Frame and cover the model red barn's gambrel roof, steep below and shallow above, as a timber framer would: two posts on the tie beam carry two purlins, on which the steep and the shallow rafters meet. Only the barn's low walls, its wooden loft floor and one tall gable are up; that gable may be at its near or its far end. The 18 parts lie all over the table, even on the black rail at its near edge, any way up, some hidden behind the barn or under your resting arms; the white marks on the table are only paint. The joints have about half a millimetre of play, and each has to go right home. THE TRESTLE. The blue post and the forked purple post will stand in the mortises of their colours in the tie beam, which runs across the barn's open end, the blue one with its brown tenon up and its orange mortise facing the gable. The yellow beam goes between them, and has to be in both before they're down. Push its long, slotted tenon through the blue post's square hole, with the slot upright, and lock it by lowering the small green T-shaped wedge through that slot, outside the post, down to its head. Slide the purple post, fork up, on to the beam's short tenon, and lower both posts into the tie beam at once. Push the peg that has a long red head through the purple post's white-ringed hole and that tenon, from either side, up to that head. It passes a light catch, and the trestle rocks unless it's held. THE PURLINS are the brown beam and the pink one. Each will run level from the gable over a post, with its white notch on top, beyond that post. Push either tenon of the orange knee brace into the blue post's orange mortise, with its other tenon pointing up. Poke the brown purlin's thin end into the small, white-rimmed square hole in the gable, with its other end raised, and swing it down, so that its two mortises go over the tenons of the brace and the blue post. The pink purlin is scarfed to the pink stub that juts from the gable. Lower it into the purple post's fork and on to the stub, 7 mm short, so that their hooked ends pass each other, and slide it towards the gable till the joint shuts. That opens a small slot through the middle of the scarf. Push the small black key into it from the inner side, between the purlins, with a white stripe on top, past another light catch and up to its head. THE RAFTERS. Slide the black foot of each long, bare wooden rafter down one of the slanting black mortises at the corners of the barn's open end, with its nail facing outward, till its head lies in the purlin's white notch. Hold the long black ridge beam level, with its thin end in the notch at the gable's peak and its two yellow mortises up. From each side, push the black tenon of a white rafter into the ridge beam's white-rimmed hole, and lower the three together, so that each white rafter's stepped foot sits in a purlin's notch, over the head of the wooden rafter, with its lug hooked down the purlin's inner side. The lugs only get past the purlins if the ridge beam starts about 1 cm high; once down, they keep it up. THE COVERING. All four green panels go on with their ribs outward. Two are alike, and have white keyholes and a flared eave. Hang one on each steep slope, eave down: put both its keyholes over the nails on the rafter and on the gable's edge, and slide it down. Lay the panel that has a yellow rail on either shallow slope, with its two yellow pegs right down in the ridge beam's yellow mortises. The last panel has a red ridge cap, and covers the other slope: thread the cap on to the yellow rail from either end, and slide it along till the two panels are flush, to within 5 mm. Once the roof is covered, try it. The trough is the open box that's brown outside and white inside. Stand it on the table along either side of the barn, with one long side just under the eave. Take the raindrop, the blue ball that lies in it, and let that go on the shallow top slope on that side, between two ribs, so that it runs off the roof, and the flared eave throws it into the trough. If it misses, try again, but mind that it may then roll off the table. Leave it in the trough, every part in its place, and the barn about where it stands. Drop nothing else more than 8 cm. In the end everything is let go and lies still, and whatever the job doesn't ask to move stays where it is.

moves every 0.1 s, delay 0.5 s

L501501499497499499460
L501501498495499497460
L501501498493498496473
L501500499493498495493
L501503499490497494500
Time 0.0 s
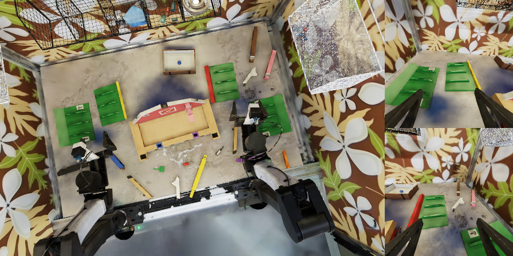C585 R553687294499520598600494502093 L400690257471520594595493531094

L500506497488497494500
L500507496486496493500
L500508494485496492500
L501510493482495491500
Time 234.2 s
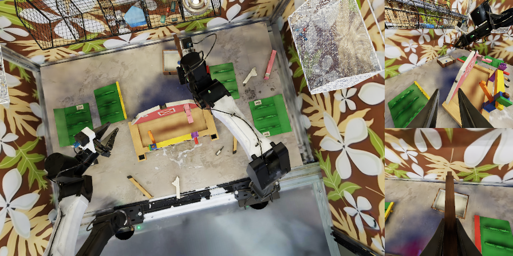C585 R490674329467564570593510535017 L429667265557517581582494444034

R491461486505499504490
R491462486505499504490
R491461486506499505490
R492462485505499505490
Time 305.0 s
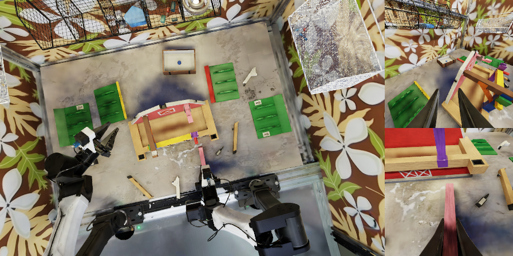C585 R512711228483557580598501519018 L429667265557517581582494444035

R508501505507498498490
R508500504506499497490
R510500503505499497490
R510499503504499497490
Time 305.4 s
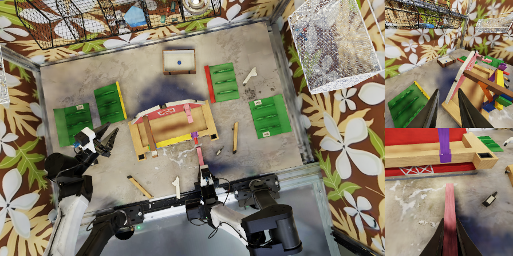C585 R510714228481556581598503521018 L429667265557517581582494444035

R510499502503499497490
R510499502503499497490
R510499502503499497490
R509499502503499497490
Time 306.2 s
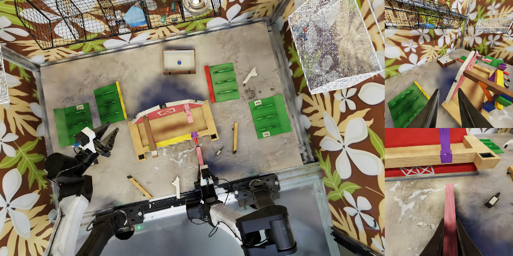C585 R510715229480553583598504522018 L429667265557517581582494444035

R500499500
hold
hold
R498499500
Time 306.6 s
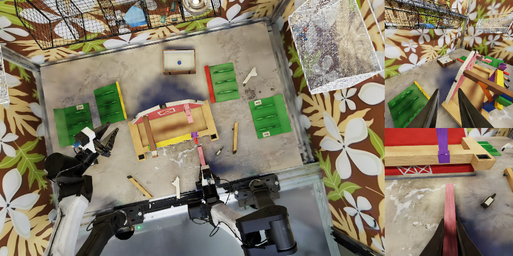C585 R512715229480552583597501522018 L429667265557517581582494444035

R498499500
R498499500
R498499500
R498499500
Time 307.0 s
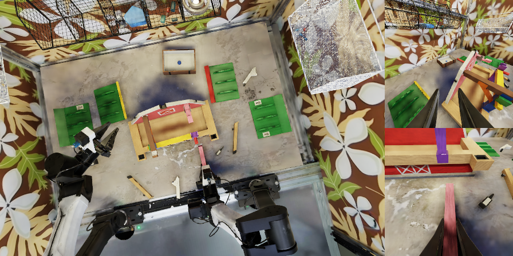C585 R513715229481552584598500522018 L429667265557517581582494444035

R498499500
R498499500
R498499500
R498499500
R498499500
R498499500
R498499500500500501520
R499499500500500501520
R499499500500500500517
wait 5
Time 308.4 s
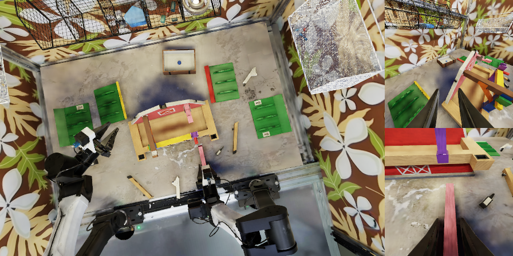C585 R512715229481552583598501522036 L429667265557517581582494444035

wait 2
R500500503497500499500
R500500506493500498500
R500501507490500498500
R501504507488499497500
R502509505487498495500
R503511504486497494500
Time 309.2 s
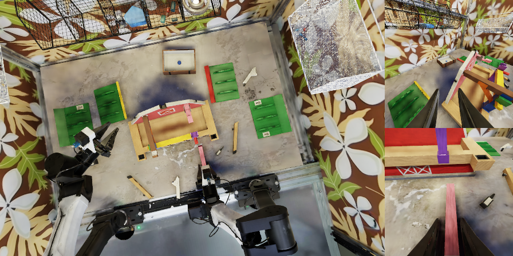C585 R512715229481552583598501522036 L429667265557517581582494444035

R501511503485497495500
R500510502485497496500
R500510499488497497500
R500509496491497498500
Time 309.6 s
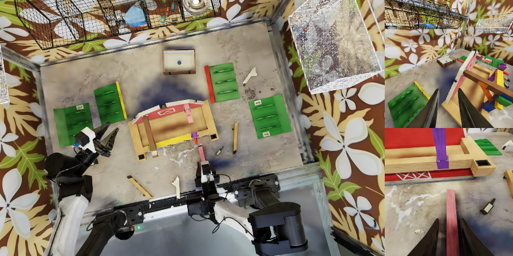C585 R511712232482557580598502520036 L429667265557517581582494444035

R499508494494497499500
R499507495496498500500
R499506496497499500500
R499505497497499500500
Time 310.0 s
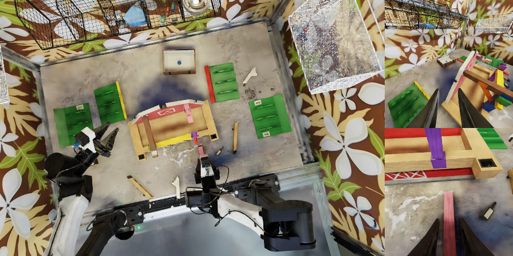C585 R512713235485566573598500520036 L429667265557517581582494444035

R500505497
R500504498
R501503499
R502502500
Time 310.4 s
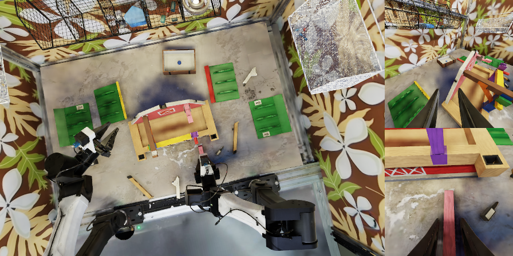C585 R511714235485570570598499521036 L429667265557517581582494444035

R502502500
hold
hold
hold
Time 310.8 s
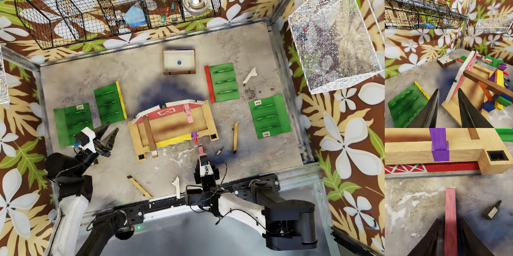C585 R511715234484571569597500522036 L429667265557517581582494444035

R501501501500500500464
R501501501500500500464
R500500500500500500484
R501500500500500500484
R501500500500500500484
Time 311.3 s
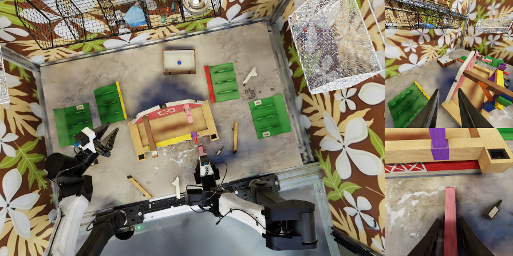C585 R511715234484571568597500522036 L429667265557517581582494444035

hold
hold
hold
hold
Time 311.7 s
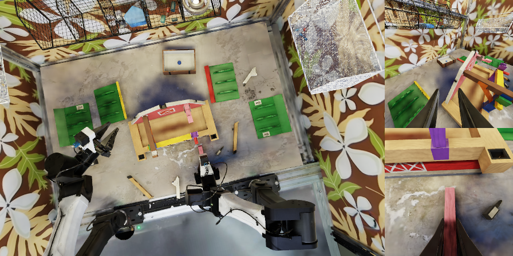C585 R511715234484571568597500523017 L429667265557517581582494444035

R501496500
R501491500
R501483500
R500476500
R494468495
R488463491
R484461486
R485461483499500500490
R486458483
R487454484499501498490
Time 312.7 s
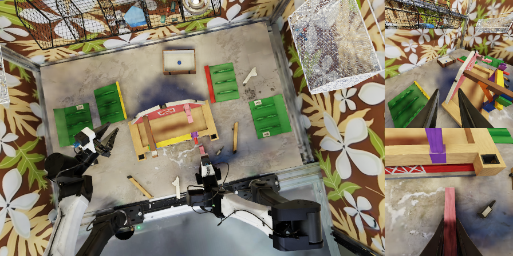C585 R512712234485571568597499523017 L429667265557517581582494444035

R485447485
R484443485498500497490
R484439489499499496490
R485436491500498495490
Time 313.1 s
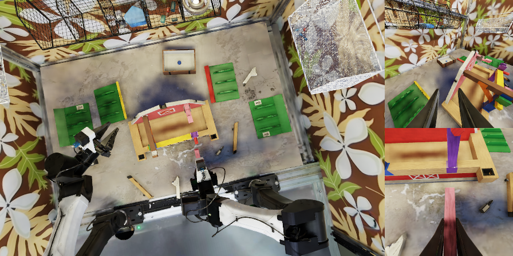C585 R506702230483572567597501524018 L429667265557517581582494444035

R486434499503497495490
R487434506505496495490
R492439522505497494490
R495442536505498494490
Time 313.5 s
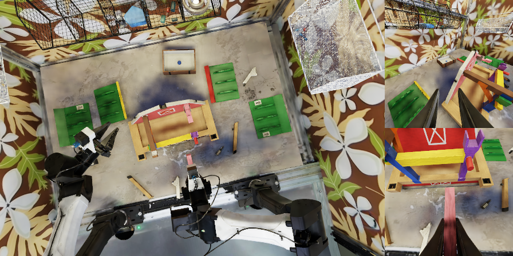C585 R498685226481573566597504524017 L429667265557517581582494444035

R503459546504498494490
R508475546503497494490
R509487542502495494490
R504488525501495498490
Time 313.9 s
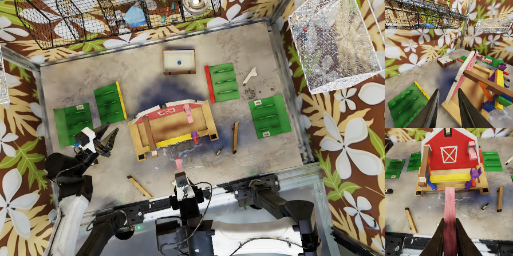C585 R490665224477572565596506526017 L429667265557517581582494444035

R504493524501495501490
R505499526501495502490
R508504534501496503490
R504498527501496504490
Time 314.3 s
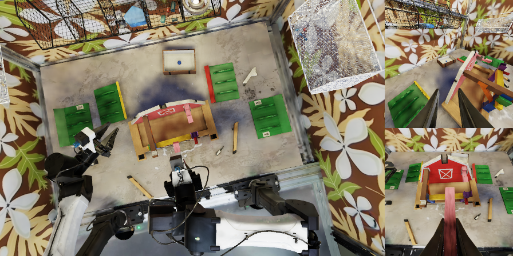C585 R490654240483571568597501523017 L429667265557517581582494444035

R500498523501495506490
R499501522502495507490
R502504520502496506490
R502501519502497506490
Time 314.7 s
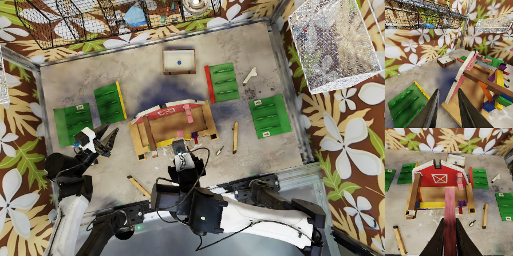C585 R493656250486572568597496524018 L429667265557517581582494444035

R497497515502496507490
R496497514503496507490
R498498514503497507490
R498497513503497506490
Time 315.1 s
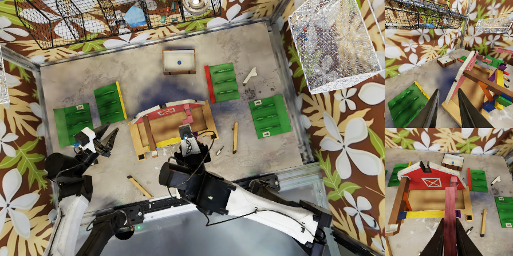C585 R497661258486573567597495525018 L429667265557517581582494444035

R496493510503497507490
R493492507503497507490
R492492505503497507490
R492494504503498506490
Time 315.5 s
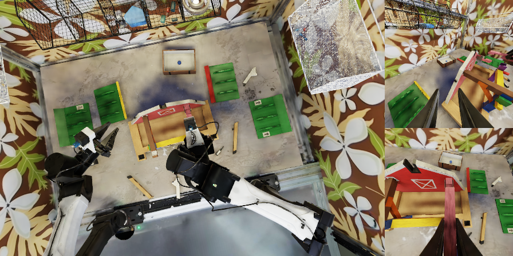C585 R500666264486573567597495526018 L429667265557517581582494444035

R493492503503499506490
R493492503502499506490
R493494504502499506490
R494494503502499505490
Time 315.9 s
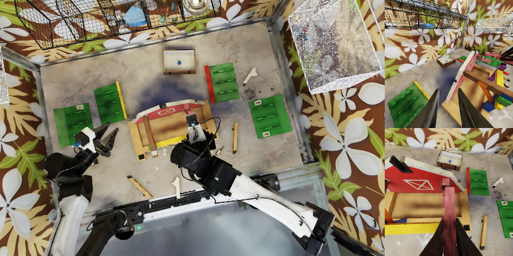C585 R501669266485573566596496527018 L429667265557517581582494444035

R494494502502499505490
R493493502502499505490
R493493502502499505490
R494492502502499505490
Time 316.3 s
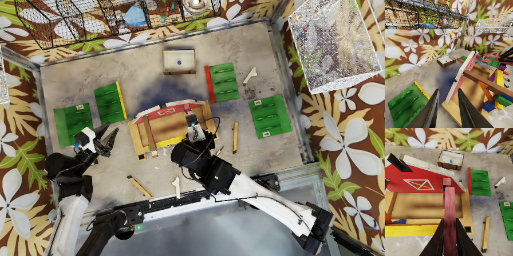C585 R500671267484573566596496527018 L429667265557517581582494444035

R494492502502499504490
R494491502502499504490
R495491501502499504490
R495491501502499504490
